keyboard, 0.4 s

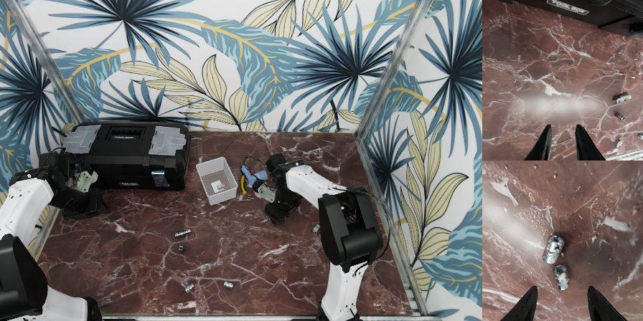R 140 839 435, 1 100 0, 69 0 73, 53. L -395 751 403, 27 93 24, 95 -30 11, 27. Camera 880, 1 78 62, 100 -1 0

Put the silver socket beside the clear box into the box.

R> f13 s1 x1 L> x1
